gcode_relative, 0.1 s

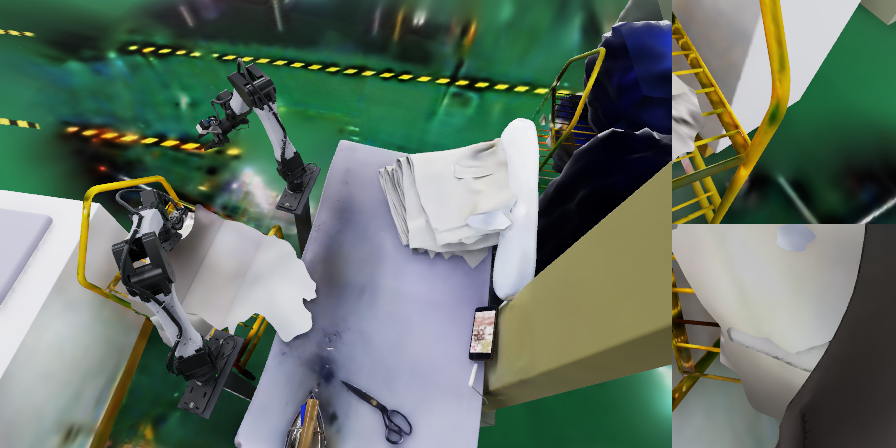R -326 -26 32, -29 0 -96, 95 -11 -29, 8. L -414 408 47, -66 -63 -40, -75 57 35, 51. Camera 387 -390 1143, -15 48 -86, 95 31 1

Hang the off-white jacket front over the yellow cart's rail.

T1 G91 G1 X-10.6 Y2.2 Z-9.9 A0.4 B0.4 C0.0 S0.0
T2 G91 G1 X0.0 Y0.0 Z0.0 A0.0 B0.0 C0.0 S50.1
